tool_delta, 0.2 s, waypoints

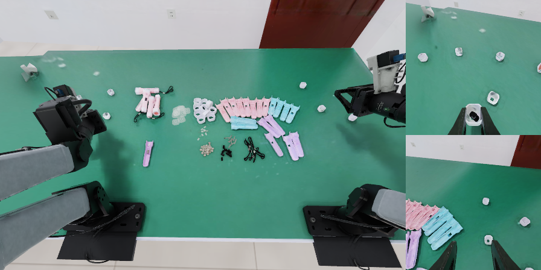R 401 384 382, -27 46 84, 96 5 29, 42. L -372 446 354, -39 46 80, 90 2 43, 18. Camera 522, -2 85 53, 100 2 0

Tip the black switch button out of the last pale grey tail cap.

R508507494496502497501 L510536475474496513497
